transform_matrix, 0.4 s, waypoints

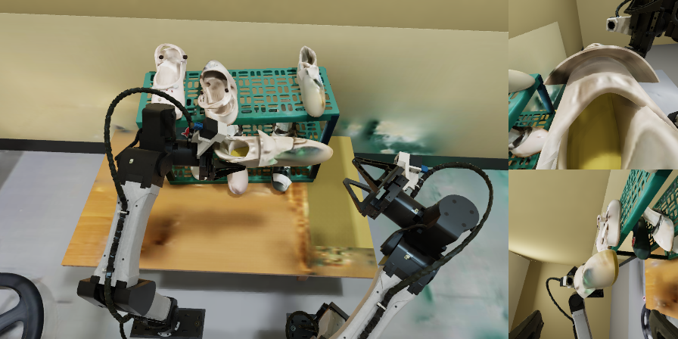R 242 -212 499, 68 73 1, 12 -10 -99, 93. L 296 26 469, 12 -98 -17, -99 -10 -11, 58. Camera -89 -14 998, 55 1 -83, 4 -100 2
right matrix: 0.720 0.115 0.684 0.242 -0.678 -0.098 0.729 -0.212 0.151 -0.989 0.008 0.499; gripper: 0.093
left matrix: -0.088 -0.989 0.119 0.296 -0.179 -0.102 -0.978 0.026 0.980 -0.107 -0.168 0.469; gripper: 0.058

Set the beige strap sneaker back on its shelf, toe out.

right matrix: 0.720 0.110 0.685 0.241 -0.679 -0.094 0.728 -0.212 0.145 -0.989 0.007 0.501
left matrix: -0.136 -0.987 0.088 0.286 -0.140 -0.069 -0.988 0.028 0.981 -0.146 -0.129 0.483; gripper: 0.016
